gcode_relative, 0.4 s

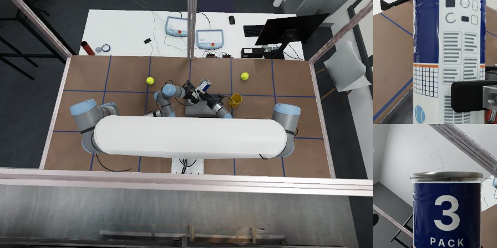R 484 -86 297, 75 66 -5, 38 -50 -78, 73. L 451 -57 252, 19 -62 -76, -83 -52 21, 87. Camera -176 5 1581, 29 1 -96, 2 -100 0

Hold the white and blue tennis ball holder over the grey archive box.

T1 G91 G1 X-0.2 Y0.0 Z-0.3 A0.0 B0.0 C0.0 S32.2
T2 G91 G1 X-0.6 Y-0.2 Z0.3 A0.0 B0.2 C0.0 S32.2
